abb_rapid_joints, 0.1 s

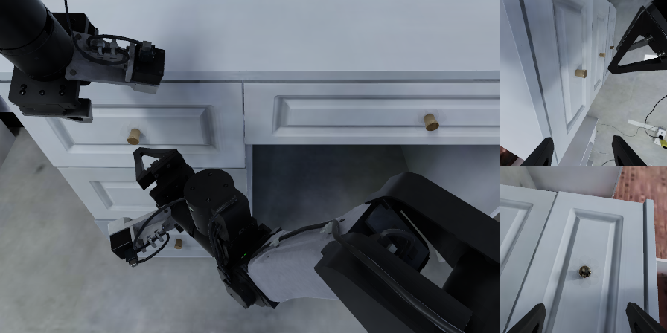R joints 48 118 55 55 3 -98, 373 171 -123, 71 69 -14, 1 19 98, 80. L joints -2 100 115 -82 -1 88, 383 223 26, 39 2 -92, -92 0 -39, 57. Camera 48 14 321, 60 1 -80, 1 -100 0
T_ROB_R: MoveAbsJ [47.6,117.7,55.0,55.1,3.0,-97.7], vmax, fine, tool0;
T_ROB_R: g_MoveTo 79.7;
T_ROB_L: MoveAbsJ [-2.3,99.6,114.9,-81.8,-1.3,87.7], vmax, fine, tool0;
T_ROB_L: g_MoveTo 57.3;

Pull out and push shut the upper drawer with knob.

Stop;
